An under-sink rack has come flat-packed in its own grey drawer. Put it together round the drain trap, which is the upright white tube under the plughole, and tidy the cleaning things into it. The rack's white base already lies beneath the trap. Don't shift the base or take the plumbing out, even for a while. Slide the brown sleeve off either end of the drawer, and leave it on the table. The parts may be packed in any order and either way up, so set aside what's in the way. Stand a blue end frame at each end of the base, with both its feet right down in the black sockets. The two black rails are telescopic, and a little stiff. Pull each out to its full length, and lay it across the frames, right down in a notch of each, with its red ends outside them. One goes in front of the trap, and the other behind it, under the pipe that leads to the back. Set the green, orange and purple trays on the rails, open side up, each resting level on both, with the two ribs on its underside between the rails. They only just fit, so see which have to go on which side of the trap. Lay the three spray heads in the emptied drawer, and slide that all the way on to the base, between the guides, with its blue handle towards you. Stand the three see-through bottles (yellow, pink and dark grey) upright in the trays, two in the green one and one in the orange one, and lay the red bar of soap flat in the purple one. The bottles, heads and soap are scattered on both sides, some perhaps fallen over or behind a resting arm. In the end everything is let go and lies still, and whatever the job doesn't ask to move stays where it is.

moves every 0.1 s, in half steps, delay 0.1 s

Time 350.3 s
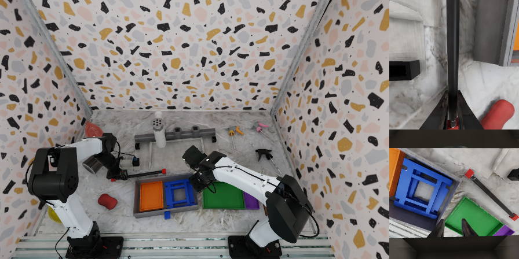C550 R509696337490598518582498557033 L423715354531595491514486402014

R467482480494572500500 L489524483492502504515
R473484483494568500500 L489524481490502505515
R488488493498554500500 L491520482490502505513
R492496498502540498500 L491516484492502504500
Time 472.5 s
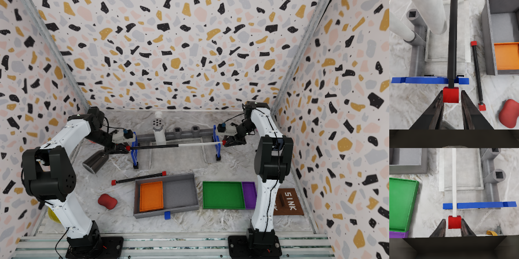C550 R540689386443582496488496599028 L427686375555582512512506401028

R501480488508498500500 L501486488
R501480486506498500500 L501482488
R503480486 L501480486
R503482490 L501482486
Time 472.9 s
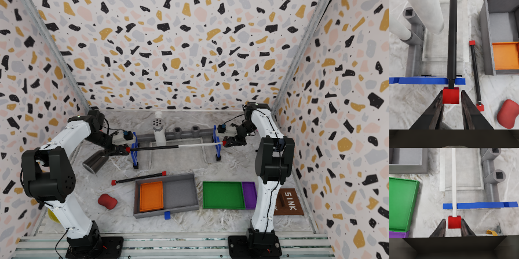C550 R540688385443582497488495599028 L427687373556582512512506401028

R502482492 L503482486
R502466494 L503484484
R502450494 L503484482
R502438502506500502518 L501486484
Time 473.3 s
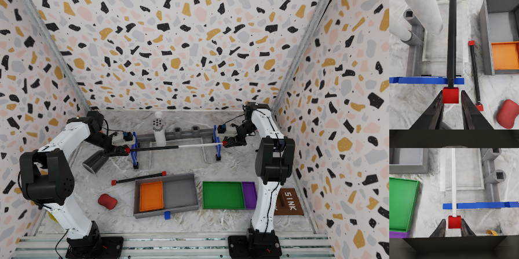C550 R540688384443582497488495599028 L428687372555582513512507401028

R500432508504500502518 L501486488
R500450506502500502510 L502474492
R500472500 L502462492
R500498494 L502456492
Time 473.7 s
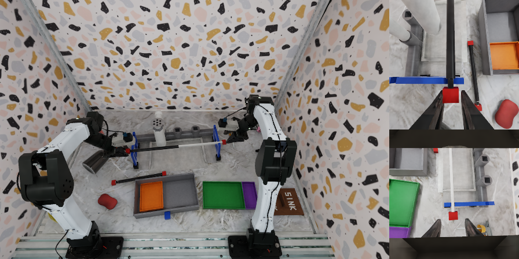C550 R540678386443582501488491599045 L428687371555582513512507401028

R500504496 L502454494
R500504500 L502456496502500502519
R500504502 L500458500502500502519
L500458502502500500510
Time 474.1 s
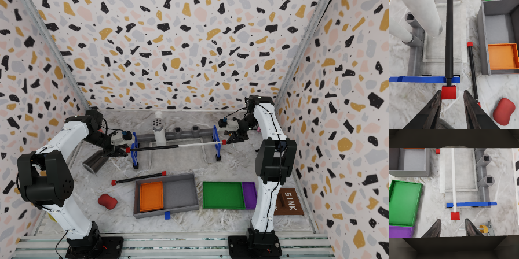C550 R540679385443582499488493599045 L428684371555582512512507401041

L498460506
R500496504 L500464506
R498496502 L500472502
L500482500
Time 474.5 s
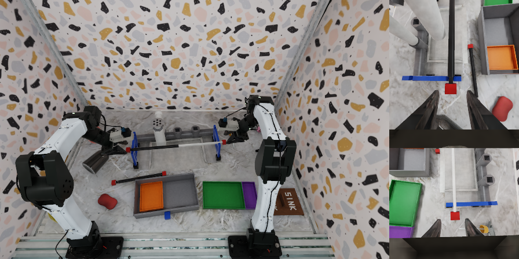C550 R540679386443582499488494599045 L427679372555582514512508401046

L502490498
L502490500
L500490502
L500490502
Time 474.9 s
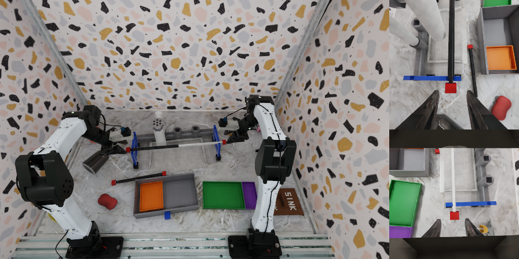C550 R540679386443582499488493599045 L427679372555582513512508401046

L500492502
hold
hold
hold
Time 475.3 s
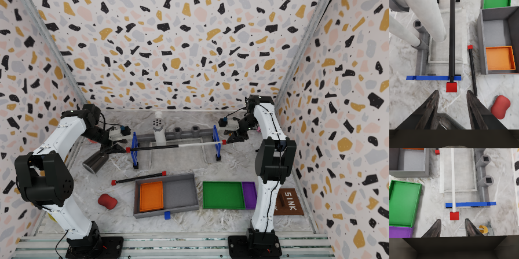C550 R540678386443582499488493599045 L427677372555582514512508401046

hold
hold
hold
hold
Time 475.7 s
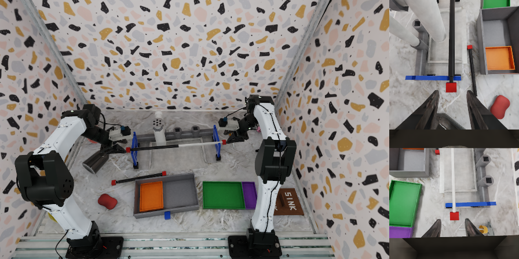C550 R540679386443582499488493599045 L427678372555582513512508401046

hold
L496512504
L492522506
L490530507
L488534507
L488528503
L494526502
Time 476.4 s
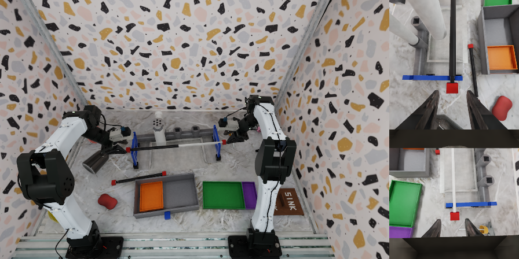C550 R540679386443582498488494599045 L427680373556582513512507401046

L500524500
L504526500
L508528500
L508526502
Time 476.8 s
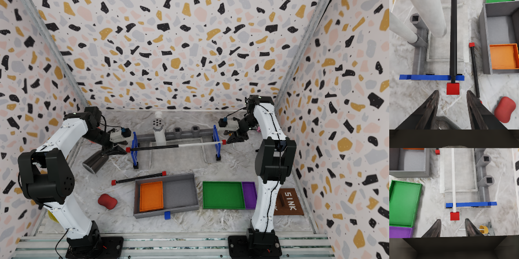C550 R540679386443582498488494599045 L427682374556582513513507401046

L506522500
L506518498
L506514496
L506512496
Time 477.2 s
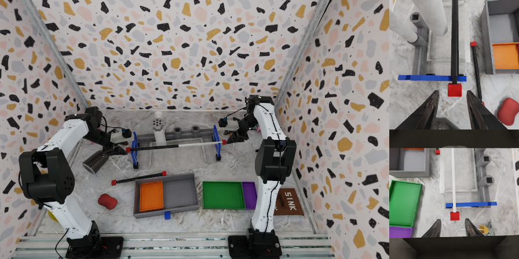C550 R540679386443582498488494599045 L427684374555582514513508401046

L506512494
L506512494
L504510496
L502506498
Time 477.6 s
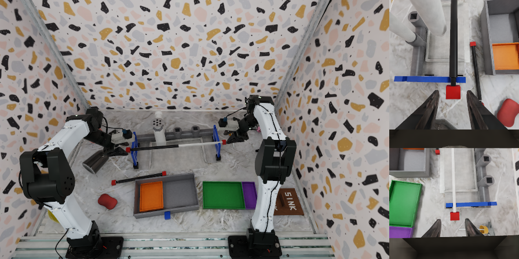C550 R540679386443582498488494599045 L427685374556582513512507401046

hold
hold
L498500500500500502460
L498498500500500502460
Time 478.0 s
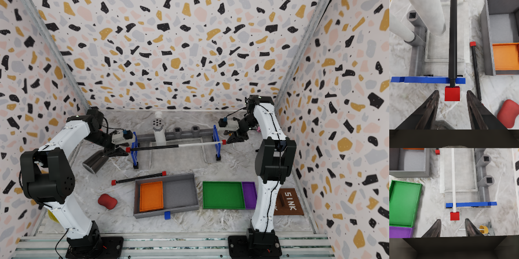C550 R540679386443582498488494599045 L427686374556582513513507401036

L498498500500500502475
L498498500500500502480
L498498500500500502480
L498498500502500502480
L498492502
L498486502
L498486500
L498486502
L498486502
L498486502
L498486502
L498486502
